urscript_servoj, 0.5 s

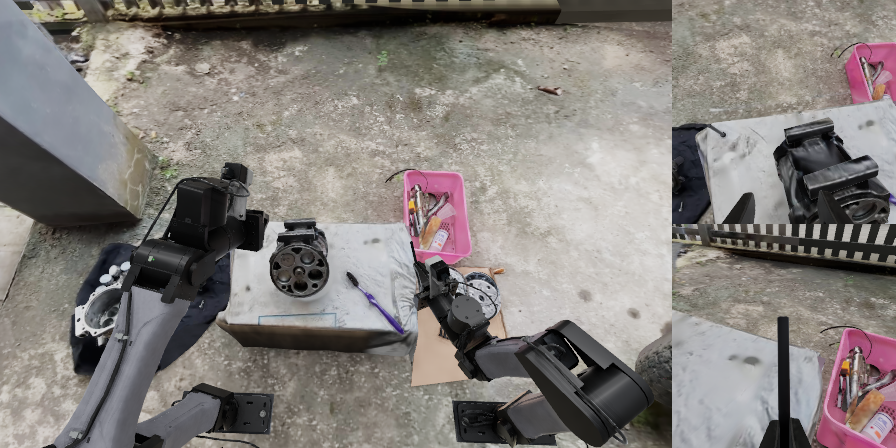R joints 31 98 14 71 8 0, 328 -134 326, 89 38 -24, 40 -92 2, 7. L joints -13 75 83 -54 2 -7, 349 225 532, 66 -19 -73, -17 -98 10, 40. Camera 50 47 1106, 45 3 -89, 3 -100 -2
servoj([0.5421, 1.7103, 0.2363, 1.2426, 0.1356, -0.0071]) # right
rq_move(235) # right
servoj([-0.2341, 1.3161, 1.4543, -0.9383, 0.0418, -0.1168]) # left
rq_move(143) # left

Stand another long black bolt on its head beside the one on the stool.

servoj([0.7922, 1.5711, 0.4855, 1.2256, 0.1285, -0.1571]) # right
rq_move(255) # right
servoj([-0.5530, 1.3611, 1.8068, -1.1493, 0.1321, -0.1900]) # left
